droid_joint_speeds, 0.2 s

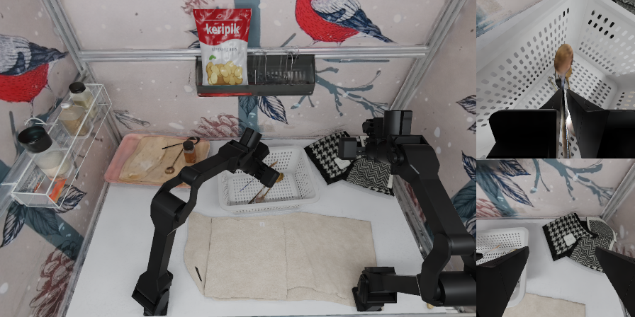R joints 0 71 75 -44 1 0, 356 -309 295, 76 -1 -65, -1 -100 0, 86. L joints -35 119 92 -28 12 6, 415 -27 101, 35 -49 -80, -72 -68 10, 5. Camera -199 71 899, 65 -1 -76, -2 -100 0

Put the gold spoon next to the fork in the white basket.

[0.00, 0.00, 0.00, 0.00, 0.00, 0.00, 0.00, -0.16, 0.46, -0.04, 0.24, -0.16, -0.21, 1.00]
